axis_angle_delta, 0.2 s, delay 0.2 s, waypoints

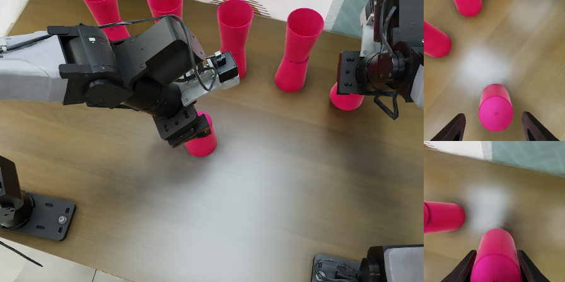R 338 -231 96, 50 7 -87, 15 -99 1, 50. L 199 26 109, 27 -41 -87, -82 -57 1, 65. Camera -96 -68 705, 39 9 -92, 21 -98 -1

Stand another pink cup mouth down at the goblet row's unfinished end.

right position: 2.6 -0.7 -0.8; rotation: 0.27 -0.71 0.65 2.4; gripper: 4.8
left rotation: 0.83 0.34 0.45 0.6; gripper: 6.4
